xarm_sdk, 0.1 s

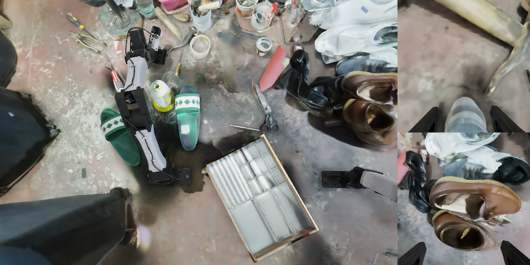R 281 -421 314, 47 1 -88, 2 -100 0, 92. L 576 433 31, 52 -19 -83, -33 -94 1, 65. Camera 71 157 1011, 12 9 -99, 1 -100 -9
right.set_servo_cartesian([281.3, -420.6, 314.2, 179.9, -28.2, 1.1])
right.set_gripper_position(850)
left.set_servo_cartesian([575.7, 432.6, 30.5, 179.5, -34.0, -19.1])
left.set_gripper_position(599)

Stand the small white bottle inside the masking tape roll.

left.set_servo_cartesian([575.7, 432.7, 30.5, 179.4, -33.9, -19.2])
left.set_gripper_position(551)
